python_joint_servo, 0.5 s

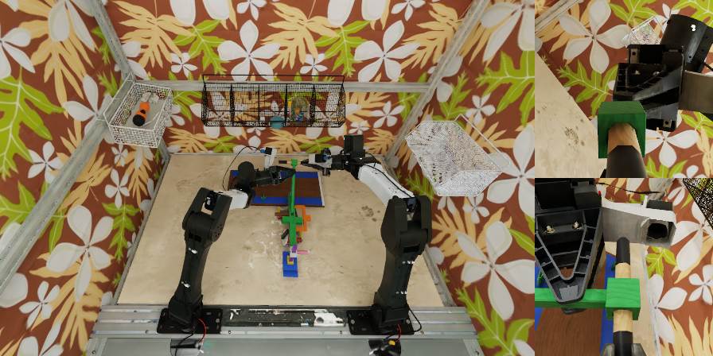R joints 7 117 99 -18 -61 -72, 495 -87 225, 26 92 -30, 81 -4 58, 11. L joints -22 131 82 62 57 -67, 468 -36 201, 18 -98 12, -56 0 83, 12. Camera -109 64 874, 63 0 -78, 0 -100 1
right.servo_j([0.127, 2.047, 1.723, -0.320, -1.072, -1.253])
right.gripper.move(0.011)
left.servo_j([-0.382, 2.280, 1.424, 1.086, 0.993, -1.167])
left.gripper.move(0.012)

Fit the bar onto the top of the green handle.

right.servo_j([0.113, 2.130, 1.895, -0.566, -1.115, -1.231])
right.gripper.move(0.000)
left.servo_j([-0.380, 2.276, 1.424, 1.088, 0.994, -1.167])
left.gripper.move(0.000)
